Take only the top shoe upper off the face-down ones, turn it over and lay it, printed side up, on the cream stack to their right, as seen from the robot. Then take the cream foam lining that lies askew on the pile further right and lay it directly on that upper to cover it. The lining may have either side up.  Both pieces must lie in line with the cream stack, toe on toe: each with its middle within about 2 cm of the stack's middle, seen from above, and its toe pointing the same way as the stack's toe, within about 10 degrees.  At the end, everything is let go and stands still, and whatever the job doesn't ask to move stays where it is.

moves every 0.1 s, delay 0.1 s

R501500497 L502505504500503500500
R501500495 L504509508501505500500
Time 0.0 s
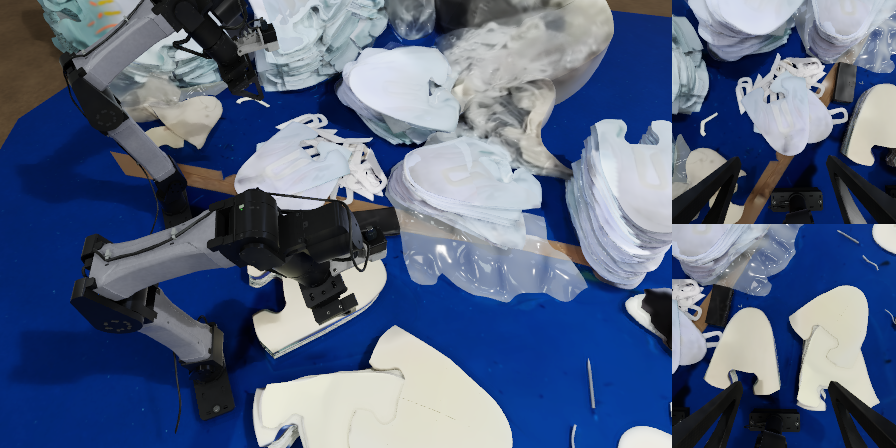C555 R503663333542589516534501406092 L455661461546587515532500405092

R503501487 L510524520501513501488
R505502480 L516535530502521500488
R506502475 L524547540502530500483
R507503474501495500500 L530551544503537498489
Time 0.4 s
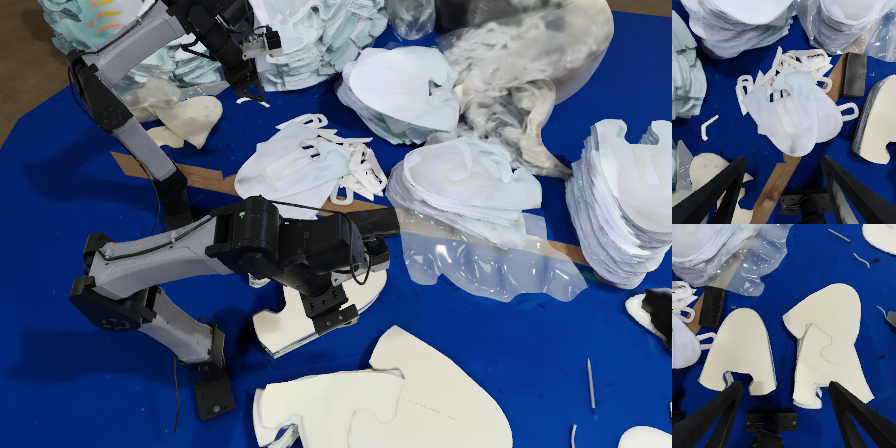C555 R504663327543589514530500405092 L456670469543589512524501403078

R507503474501494499500 L534551546504542496483
R507501475502493499500 L534551546505544495488
R507500476502493498500 L532551545505545495482
R508499477502492498500 L532549545506545494488
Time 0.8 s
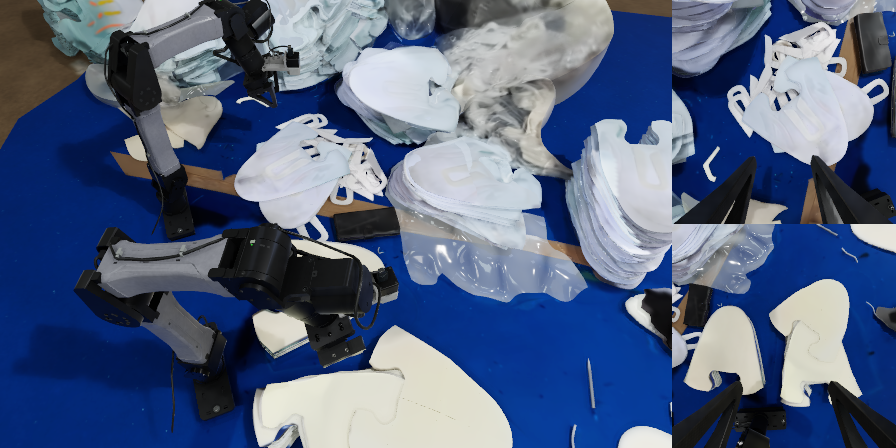C555 R506665316543590512529500404092 L463690485540592496491499400056

R508497477502492498500 L532544548506544492483
R509495476502492497500 L531544547506544493488
R507496479502493498500 L527542542504540494485
R504497482503493498500 L521540535502537496491
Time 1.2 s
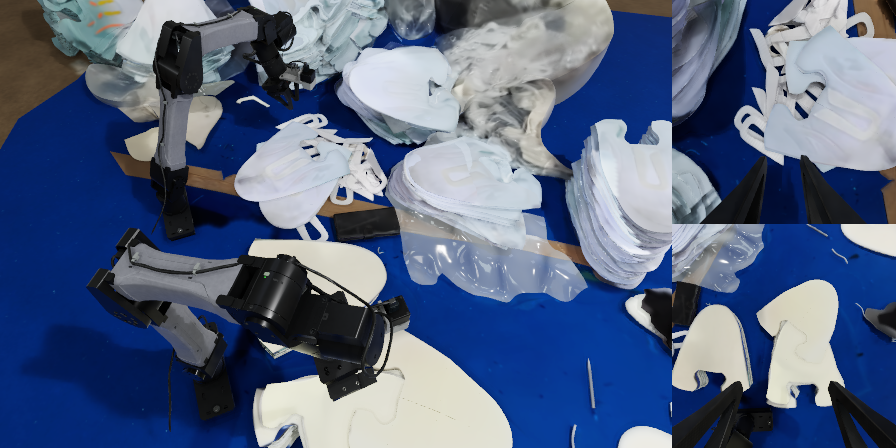C555 R509666305543589512530499405092 L473709503538592485453505412034

R502497490503493499500 L510529517499529498492
R500496496503494499500 L503518505497522499500
R499496503503495499500 L496507493494514500500
R498496506504496499500 L496500490494509500500
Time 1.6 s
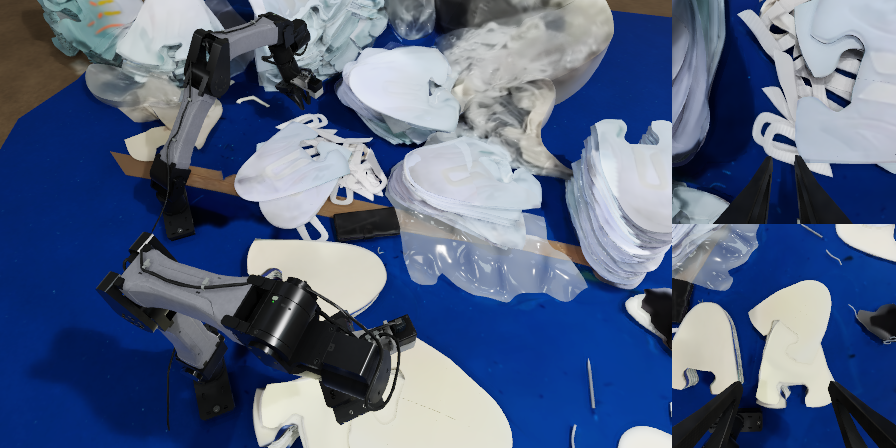C555 R511666299544589513533498405092 L480719514535592482432511428025

R498496506504497500500 L494500488493505500500
R498496505504497500500 L494501487492503500500
R497496505504497500500 L494502488492502500500
R498496505504497500500 L494502488492501501500
